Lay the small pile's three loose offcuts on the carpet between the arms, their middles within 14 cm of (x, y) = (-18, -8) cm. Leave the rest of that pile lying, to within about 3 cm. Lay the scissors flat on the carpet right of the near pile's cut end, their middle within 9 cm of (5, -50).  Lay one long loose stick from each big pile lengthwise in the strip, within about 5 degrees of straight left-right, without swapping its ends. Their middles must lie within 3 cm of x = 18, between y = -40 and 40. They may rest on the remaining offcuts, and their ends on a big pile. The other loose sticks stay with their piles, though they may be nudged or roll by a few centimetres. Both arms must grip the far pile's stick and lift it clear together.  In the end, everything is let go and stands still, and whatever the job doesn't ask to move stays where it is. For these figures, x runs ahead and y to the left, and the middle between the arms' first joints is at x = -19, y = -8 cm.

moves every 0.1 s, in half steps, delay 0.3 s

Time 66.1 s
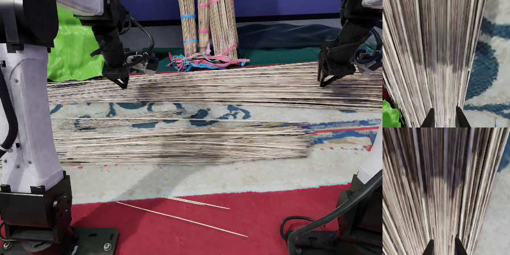C542 R597591401499596527493527404018 L449593407500596529502529404020

R499506496
R500520502 L501516506
R501530506 L501528512
R502536508 L501536512
R501542504 L500530508
R500542502494502499500 L499520506
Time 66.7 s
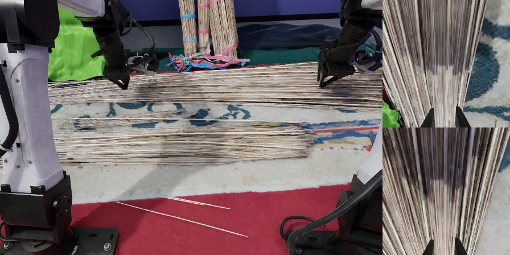C542 R597592402499596528493528404018 L449595408499595530503530405020

R500536500 L499514506
R500532500 L499514506
R500532500 L499516504
R500534502 L499516504
R500534500 L499514504
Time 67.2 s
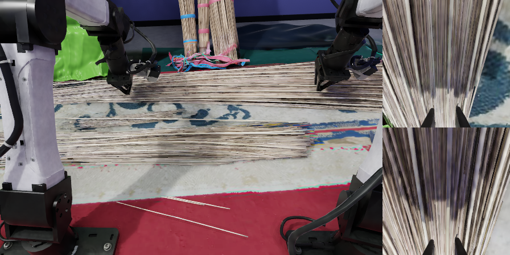C542 R597596404500596528493528404018 L449600410499596529503529404020

R500528498 L498508502
R499520496
R499516496
R499516496
R499516496
